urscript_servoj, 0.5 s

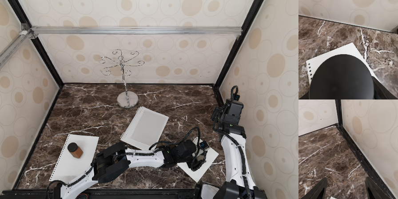R joints -17 67 54 -24 10 7, 333 -441 222, 70 -39 -60, -49 -87 0, 65. L joints -73 142 106 4 0 0, 195 -333 56, 24 -81 -53, -96 -29 0, 71. Camera -124 -57 886, 64 -2 -77, -1 -100 1
servoj([-0.3030, 1.1614, 0.9421, -0.4211, 0.1713, 0.1153]) # right
rq_move(81) # right
servoj([-1.2742, 2.4784, 1.8429, 0.0784, 0.0038, 0.0074]) # left
rq_move(65) # left

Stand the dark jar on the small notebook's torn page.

servoj([-1.2748, 2.3069, 1.6128, 0.1355, 0.0029, 0.0080]) # left
rq_move(62) # left
